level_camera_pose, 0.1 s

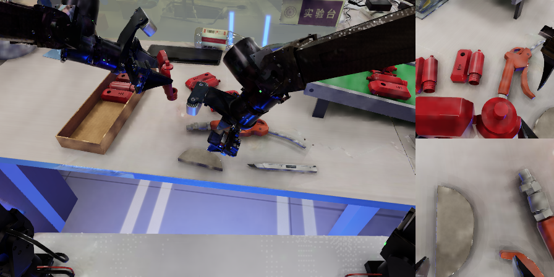R 12 430 408, -48 86 19, 30 -5 95, 65. L -104 329 511, 79 53 31, 37 0 -93, 68. Camera 491, -2 73 69, 100 2 0
R503608352452586519530495595065 L474582378579553531537500407068

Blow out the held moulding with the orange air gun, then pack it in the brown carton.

R512602362475596514514489598072 L474582378579553531537500407028
